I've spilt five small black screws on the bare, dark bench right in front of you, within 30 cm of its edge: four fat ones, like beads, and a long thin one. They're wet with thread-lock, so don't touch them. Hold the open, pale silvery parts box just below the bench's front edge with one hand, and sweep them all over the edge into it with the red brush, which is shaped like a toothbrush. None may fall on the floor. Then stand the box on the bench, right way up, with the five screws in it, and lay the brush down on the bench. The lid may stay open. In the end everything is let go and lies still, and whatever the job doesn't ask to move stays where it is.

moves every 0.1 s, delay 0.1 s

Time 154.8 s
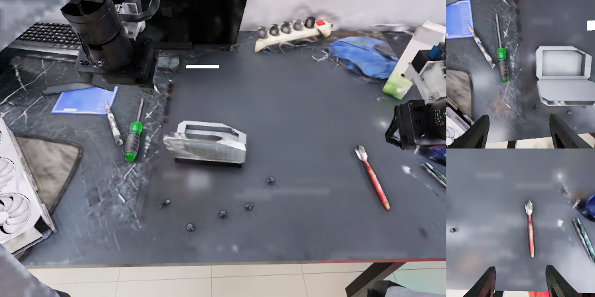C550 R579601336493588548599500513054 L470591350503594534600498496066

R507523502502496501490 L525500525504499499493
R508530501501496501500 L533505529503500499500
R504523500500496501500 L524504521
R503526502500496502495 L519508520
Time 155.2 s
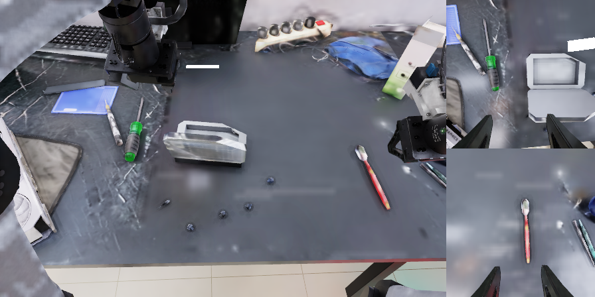C550 R582610336493587548599500515044 L478596357503595532600498494059

R505528505502496501495 L515507521504498499500
R505532503500497502500 L515510522503499500500
R502525500499497503500 L512508517
R501519502500498502500 L510506515503499499500
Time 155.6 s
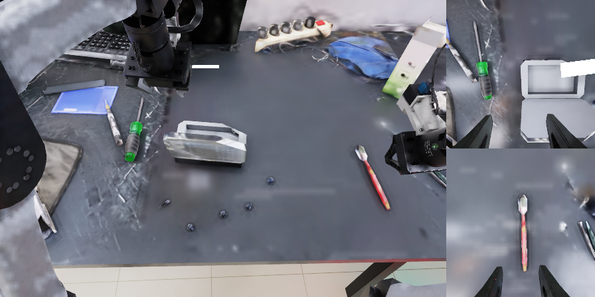C550 R585618337492587549598499517040 L481602361503595531600499495059

R500516504 L508502515504499499500
R499516503 L507504513504499499500
R499515502 L507507511
R499512502 L506507508
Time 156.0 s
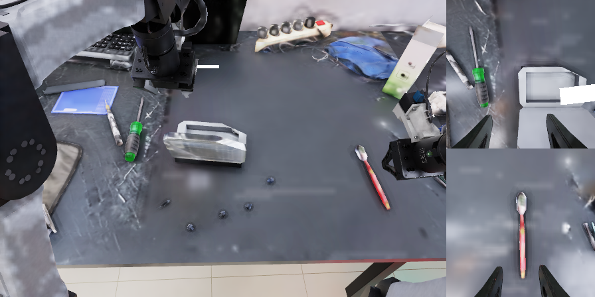C550 R585622339492587549598499518040 L483603365504594534600498495059

R498511502 L505509506
R498511502 L504511505
R499511502 L504512505
R498510501 L504511504
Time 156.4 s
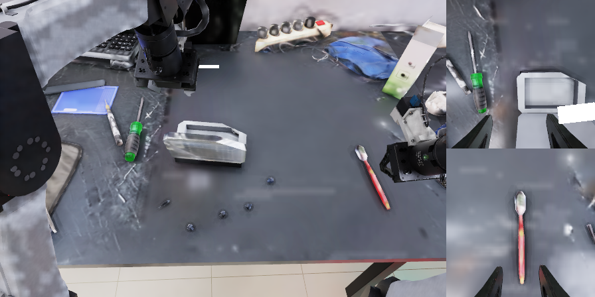C550 R586625339492587550598499518040 L483605367504593535600498495059

R498507500 L503509502
R498505500 L503506501
R498503501 L503505501
R498503500 L503504501
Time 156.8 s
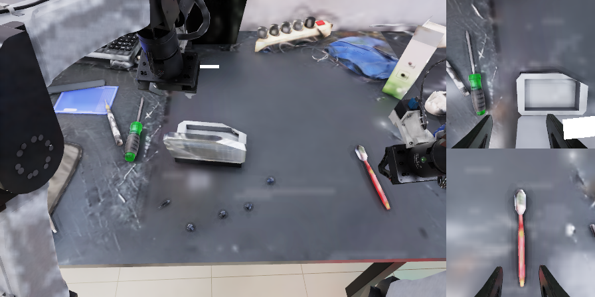C550 R586627339492587549598499518040 L484607367504594535600498495059

R498503500 L503504501
R498503500 L503504501
R498502500 L502504501
L501503500
hold
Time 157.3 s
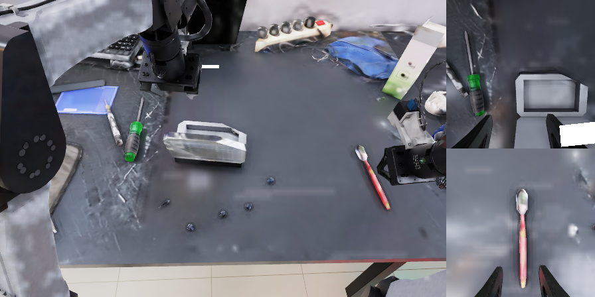C550 R585627339490586549598500519040 L484608367503594535600498496059

hold
hold
hold
R501507500 L501514499
R502514499 L503529498
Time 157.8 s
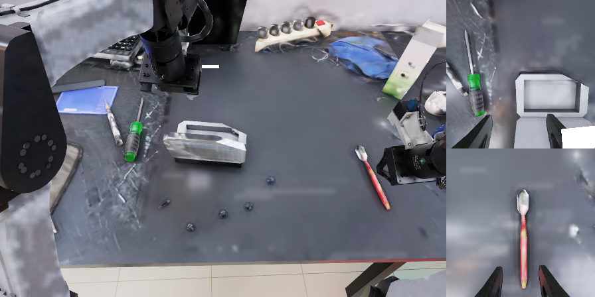C550 R585628340490586550598500519040 L484608368503593536600498496059

R502517497 L502535494
R501518497 L501535494
R501517499 L500536496
R500515499 L499532497
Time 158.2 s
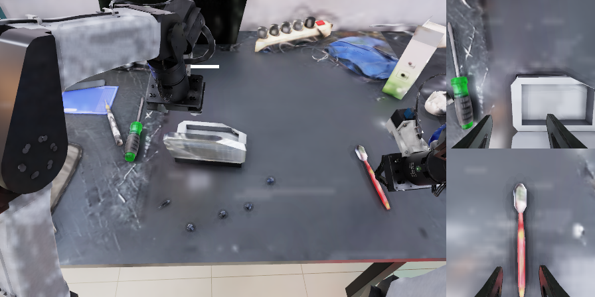C550 R586634340491586550598500519040 L486622367504593537600498495059

R499516498 L499535496
R500517499 L499537498
R499515498 L499533497
R499514498 L499526496
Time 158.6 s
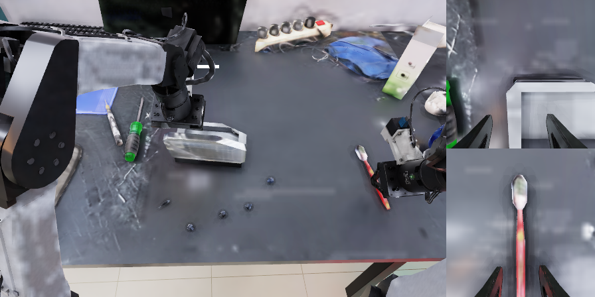C550 R586640339490586550598500519040 L485634367504593536600498496059

R500513499 L499517498
R500510500 L500508500
R499506498 L500505499
R499501500500500500460 L500502500499500500460
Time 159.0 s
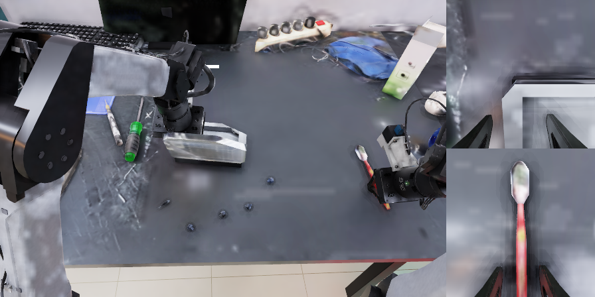C550 R586643339490586549598501519040 L485638366503593535600498496059

R500500501500500500460 L500501500499500500460
R500499501500500500487 L500500500500500500463
R500499501500500500491 L500500500500500500467
R500499501500500500491 L500500500500500500467
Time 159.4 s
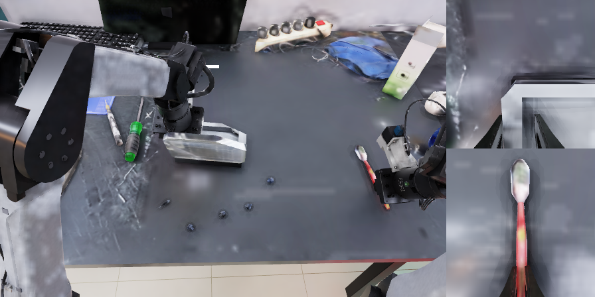C550 R586643339490586549598501519009 L485638366503593535600498496033

R500499501500500500491 L500500500500500500467
R500479501 L500480500
R500459501 L500460500
R503460504 L501460503
R509468514507500495491 L504465511506501498490
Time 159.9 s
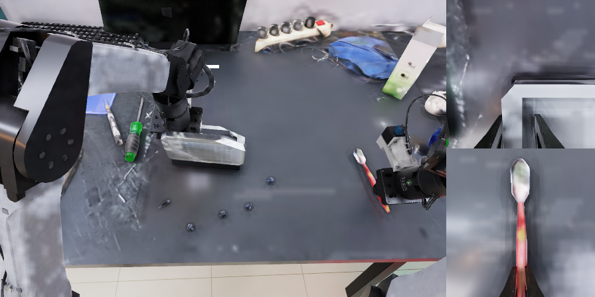C550 R584639336487588545598505519009 L484637363501596529600500496033

R507482510505500497491 L506467514508501496490
R504488506503500498491 L506469514508501496490
R504488506503500498491 L506470513508501496490
R504488506503500498491 L506470513508501496490
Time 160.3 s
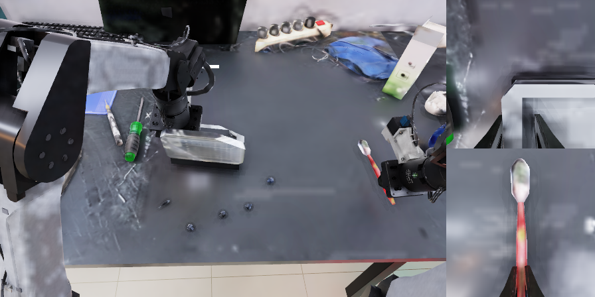C550 R585636338488587547598503519009 L484636363500596528600501497033

R504489506503500498491 L505473511507501497490
R503492505 L504479507505501497490
R502496502 L502490503503501499490
hold
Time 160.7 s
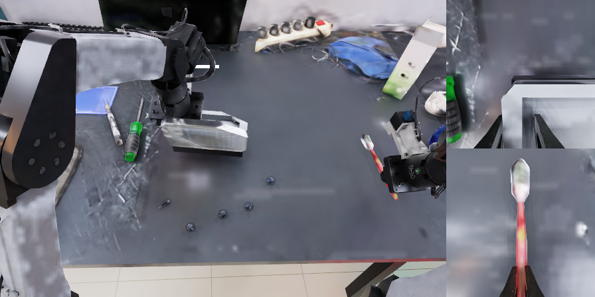C550 R586634339490586549598501519009 L485629366503594535600499496033

L500503498
L500503498
L500503498
L500503498
L500503498
L500503498
L500503498
L500503498
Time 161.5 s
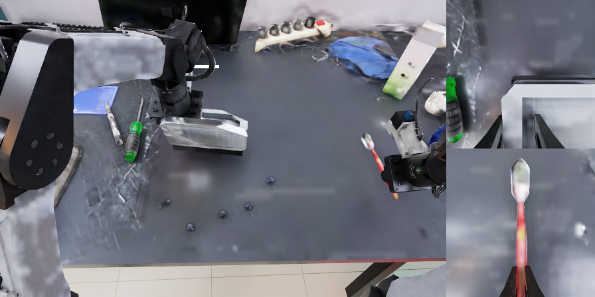C550 R586633339490586550598501519009 L485628367503593536600498496033

L500503498
L500503498
L499503498
L499502499
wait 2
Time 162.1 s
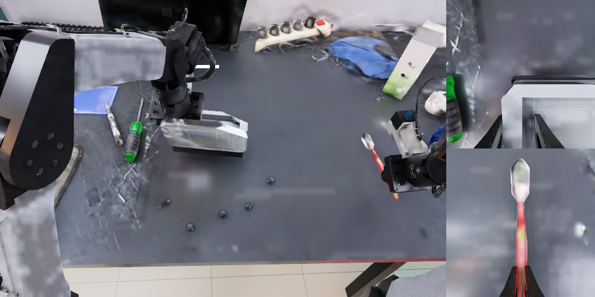C550 R586633339490586550598501519009 L485629366503594535600499496033

R497499499498498500491 L501500485
R494498497495495499491 L502500470499498500490
R493496497494494498491 L503498459
R493497498495492497491 L504494460501496499490
R491499498495491497491 L502494461502494499490
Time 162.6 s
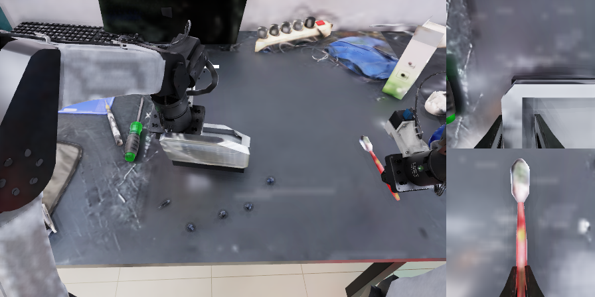C550 R585632338487589544597503523009 L487629353504594533600499493033

R490500497495491497491 L501496461502493500490
R488501496496490497491 L500498460501493500490
R487501496498489497491 L500499461501492500490
R486501495498489497491 L499499461501492500490
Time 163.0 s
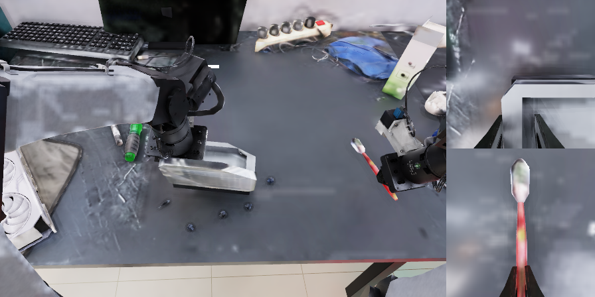C550 R582631336484591539595503531009 L489628339503594534600498495033

R485501495499488498491 L499499461501492500490
R483503494499488498491 L498499460501492501490
R482504493499488499491 L498500460500492501490
R480506491498488500491 L498500460500491501490
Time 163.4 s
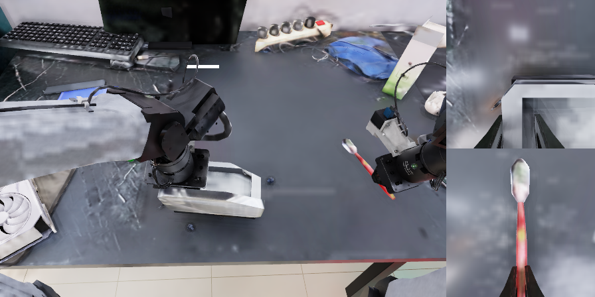C550 R579629336483591539591500541009 L490627324503594535600498497033

R478508489497488501491 L498501460501491501490
R477510489497487501491 L498501460501490501490
R476510488497487501491 L497501461501490501490
R475511487497487502491 L497502462501490501490
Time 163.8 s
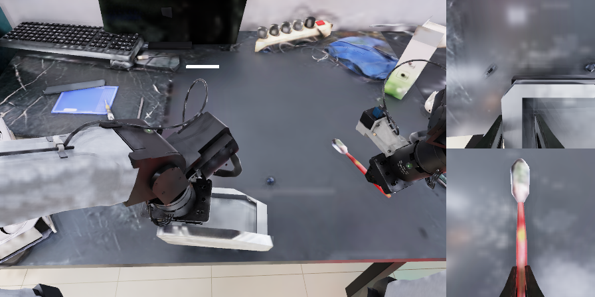C550 R575629336480591537587498550009 L492627311503594534600498498033

R475511486497488502491 L497502464502490501490
R475511487497487502491 L498503464502491501490
R475511486497487502491 L498504464502491501490
R476511487497488502491 L498505467503491501490
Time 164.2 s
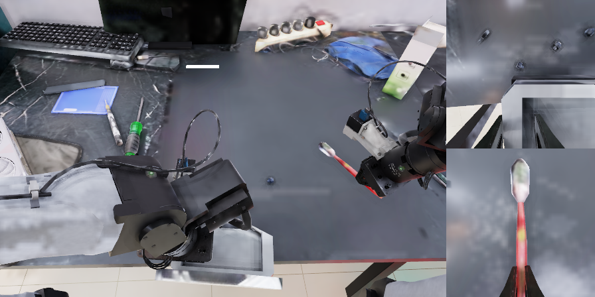C550 R570629334477591535580498560009 L493627296502594534600498499033

R475511486496488502491 L498506467503490501490
R474511486496487502491 L498505466503490501490
R475512486496488502491 L498505468503490501490
R477511487496488502491 L497519483503490500490
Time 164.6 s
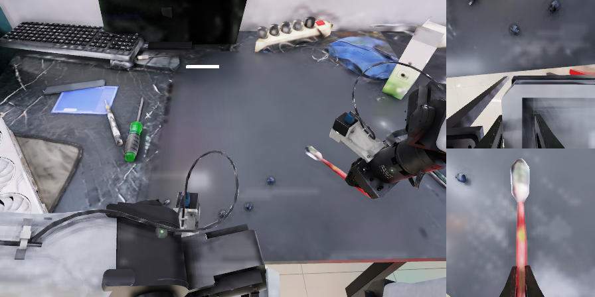C550 R565629333473591532573498568009 L495628282502594533600498499033

R477511487496489502491 L496533497504490501490
R477511487496489502491 L493544504504492504490
R481511488496491502491 L491534505504495505490
R481511487496491502491 L490534505503496505490
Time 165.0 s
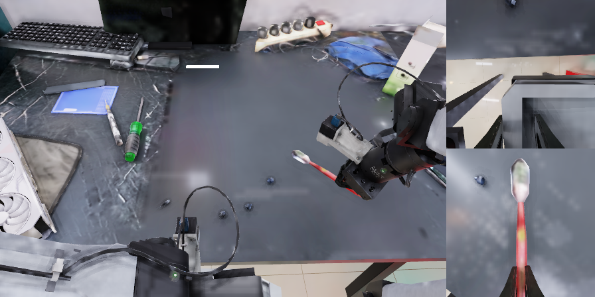C550 R560629333470591529565498576009 L496638279503594534600495504033

R480511487496490502491 L493537505503497504490
R477511486496489502491 L491544505503497506490
R481511487496491502491 L487535505503498507490
R480511487496491502491 L487534507503498506490
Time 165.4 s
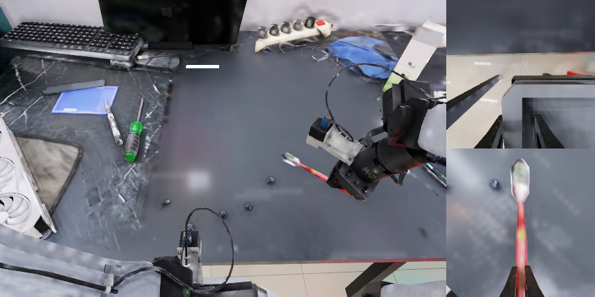C550 R555629333467591526557497582009 L496651279503594534600495505033

R478511486496489501491 L490537509503498505490
R477511486495489501491 L488538509503498506490
R477518488495488501491 L484523519503498508490
R478523491496488501491 L485508527503498507490
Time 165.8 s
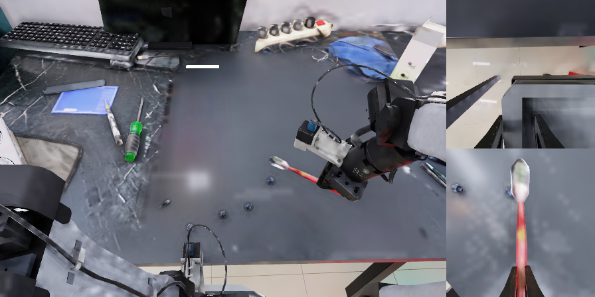C550 R550629332465591522549497587009 L496661280503594534600495506033

R480526492495489501491 L489501528503499505490
R484526484494493502491 L491499524503501505490
R487524479494496502491 L493498520503501504490
R488521478495497501491 L494497517502501504490
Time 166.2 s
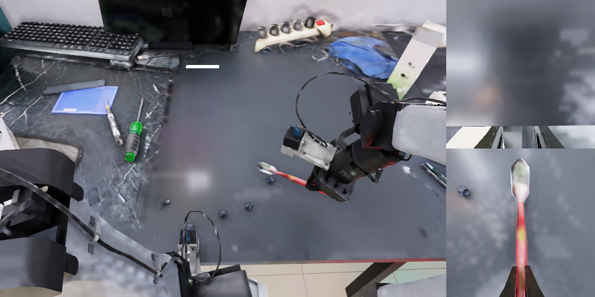C550 R546633332463591519542498591009 L494661287500594534600497507033

R489518480496498501491 L497496515502501503490
R491514482497499501491 L498496514502500502490
R492514483496500501491 L499496514
R492514483496500501491 L499496514
